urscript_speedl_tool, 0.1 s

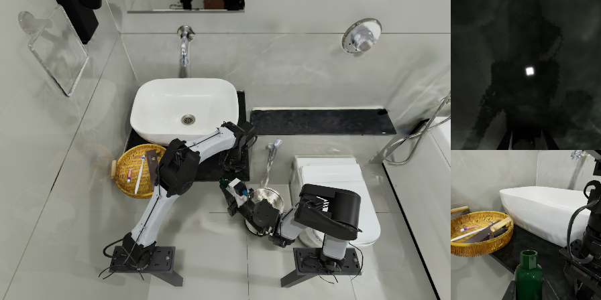R -8 767 366, -67 3 75, 75 -2 67, 22. L 22 891 499, 0 100 0, 98 0 -18, 26. Camera 905, -1 83 56, 100 1 0

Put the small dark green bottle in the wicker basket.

speedl(in_tool([0.000, 0.000, 0.000, 0.00, 0.00, 0.00]), a=5) # right
rq_move(226) # right
speedl(in_tool([0.003, 0.004, -0.002, 0.00, 0.02, -0.01]), a=5) # left
rq_move(225) # left
